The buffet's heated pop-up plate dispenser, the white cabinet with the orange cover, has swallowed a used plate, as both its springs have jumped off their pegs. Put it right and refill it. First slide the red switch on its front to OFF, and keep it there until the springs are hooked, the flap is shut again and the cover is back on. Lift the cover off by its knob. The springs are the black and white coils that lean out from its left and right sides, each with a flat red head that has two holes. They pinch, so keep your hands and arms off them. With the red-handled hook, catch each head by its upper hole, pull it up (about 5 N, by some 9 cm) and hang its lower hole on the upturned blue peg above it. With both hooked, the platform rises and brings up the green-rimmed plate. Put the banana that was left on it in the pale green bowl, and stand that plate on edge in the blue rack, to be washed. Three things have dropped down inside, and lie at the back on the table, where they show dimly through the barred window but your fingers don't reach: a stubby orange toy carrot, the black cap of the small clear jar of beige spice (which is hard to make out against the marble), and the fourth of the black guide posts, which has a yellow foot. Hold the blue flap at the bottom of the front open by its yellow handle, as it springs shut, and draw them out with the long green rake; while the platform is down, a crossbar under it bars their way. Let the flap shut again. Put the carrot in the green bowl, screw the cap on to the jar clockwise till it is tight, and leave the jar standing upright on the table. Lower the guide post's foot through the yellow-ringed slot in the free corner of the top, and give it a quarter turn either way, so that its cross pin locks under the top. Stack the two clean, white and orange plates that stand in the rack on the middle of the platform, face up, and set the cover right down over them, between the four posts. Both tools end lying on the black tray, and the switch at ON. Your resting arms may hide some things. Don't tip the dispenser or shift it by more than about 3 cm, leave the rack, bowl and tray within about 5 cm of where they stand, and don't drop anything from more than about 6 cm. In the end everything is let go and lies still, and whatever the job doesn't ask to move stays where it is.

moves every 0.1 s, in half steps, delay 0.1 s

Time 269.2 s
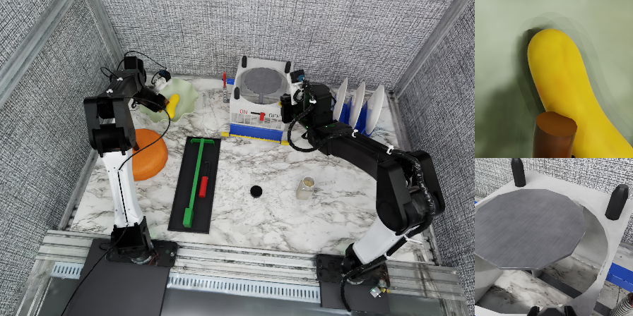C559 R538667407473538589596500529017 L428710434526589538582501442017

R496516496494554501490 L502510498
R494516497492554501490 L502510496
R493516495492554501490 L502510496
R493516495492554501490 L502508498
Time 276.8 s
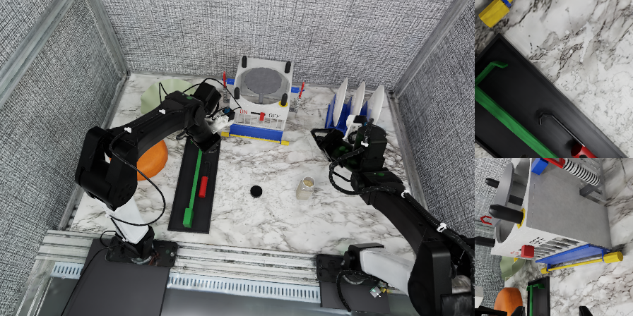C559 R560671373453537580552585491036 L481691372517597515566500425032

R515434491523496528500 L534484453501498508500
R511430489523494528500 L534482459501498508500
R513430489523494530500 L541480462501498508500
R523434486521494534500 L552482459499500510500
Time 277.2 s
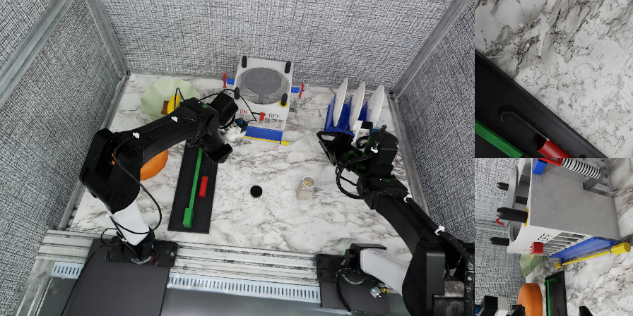C559 R563671371447530580538592491036 L489691363514598511562500421032

R517438488522496526500 L541488466499500508500
R513436487522494526500 L539494466497498510500
R515438487522494526500 L541492466497498512500
R523440484521494530500 L559490462497502512500
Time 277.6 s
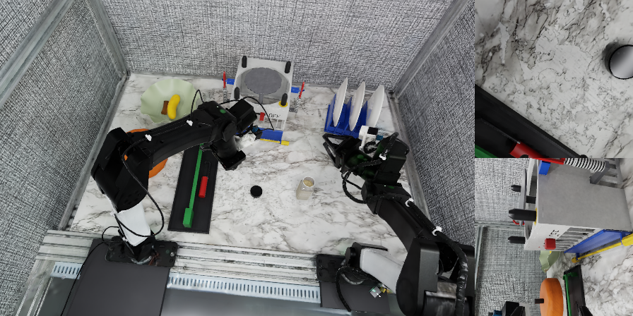C559 R566670368442521579524597491036 L498691357511599506558499418032

R517442488520496522500 L545492468499502510500
R515446489520494522500 L541492470497500512500
R517446486520494524500 L542492472495500514500
R523452486518494526500 L552492473495502514500
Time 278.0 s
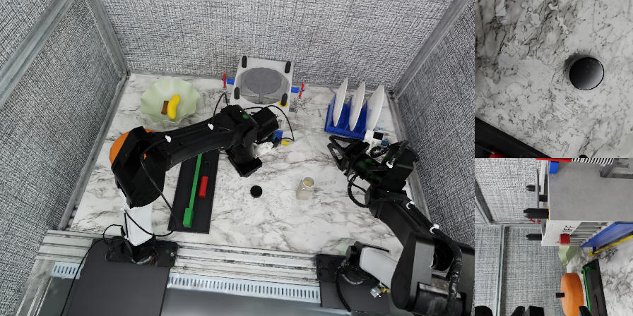C559 R569669366438512578510599492036 L509690351506600502553498415032

R517450486518494520500 L542494472497504512500
R507444491521496510500 L518510476497500510500
R502442496522498502500 L501518488499496508500
R504450500522500498500 L497524494501494506500
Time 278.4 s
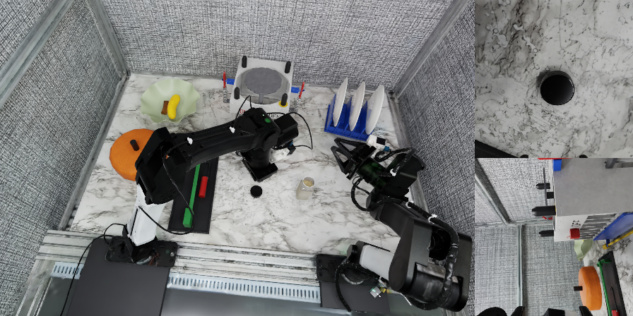C559 R571668364435506576499600492036 L516692347503600499549498413032

R506458501520502498500 L500526496503496506500
R506462501518504496500 L500526498502496504500
R506464503516504497500 L502524498
R506468501514504497500 L504522498
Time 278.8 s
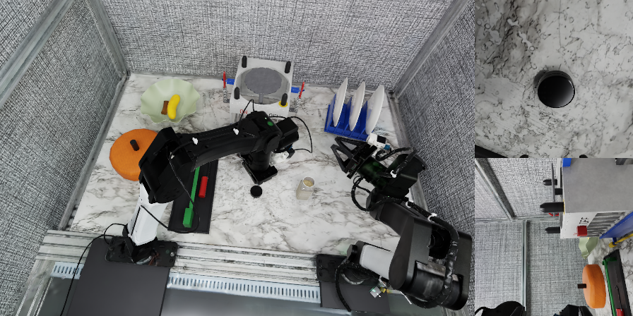C559 R571667364435503576499600495036 L516696347501600498549498413032

R506472501512504497500 L504520500
R504478502508504497500 L504520500504498504500
R502488502 L502518500
R502494504 L500514498
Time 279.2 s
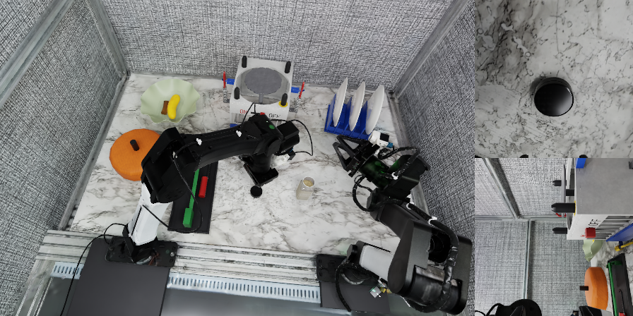C559 R571663363435500576500600500036 L517699347500600498549498413032

R503500506 L498506500
R503500506
R502500504 L496502500
R502502504 L496502500
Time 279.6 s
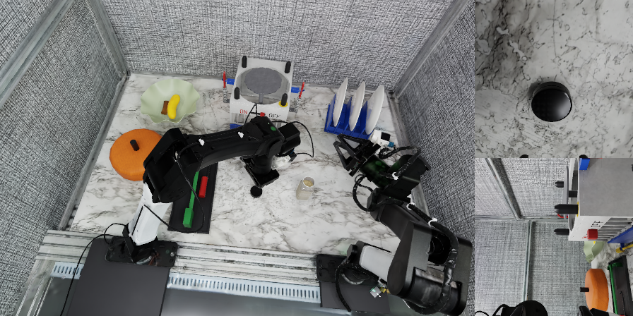C559 R571663364436500577501600501036 L518700347500600498549498413032

R500504502 L496502500
R500504502 L496502500
R500504500 L496498500
L498496502
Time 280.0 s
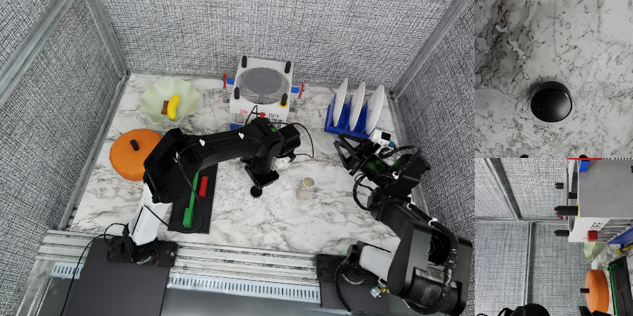C559 R572663364436500577500600500036 L517700346499600498550499413032

L498494502
L498494502
L500494502
L500494500
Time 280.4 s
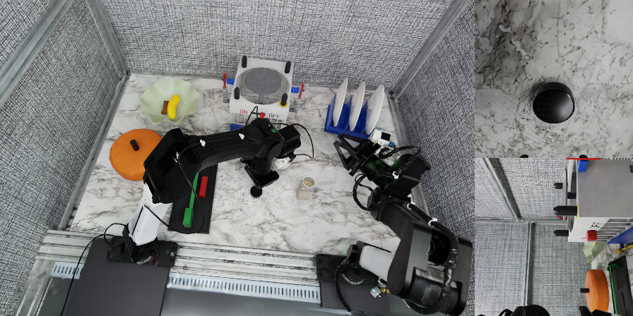C559 R572663364436500577500600500036 L517701347499600500550500413032

L500494500
L500494500
L500512500500500498526
L498528500500500498526
L498542500500500498513
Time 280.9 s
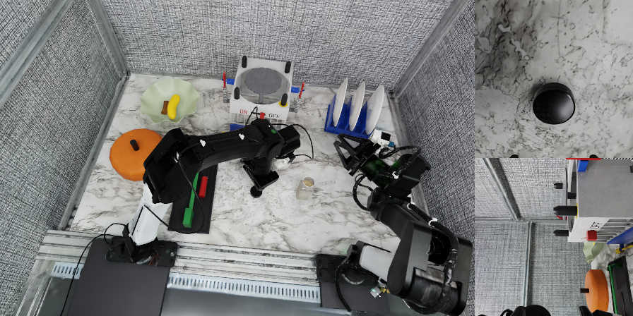C559 R572663364436500577500600500036 L517703346498600499550500413057

L502546502
L507546505
L509546505
L509534505
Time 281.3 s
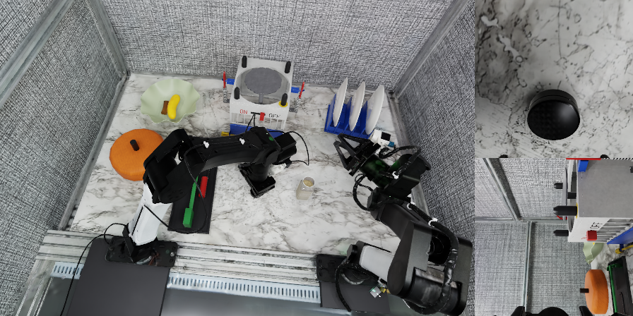C559 R572663364436500577500600500036 L516709346499600499550500413057

L507534505
L507534505
L502534504
L502534502
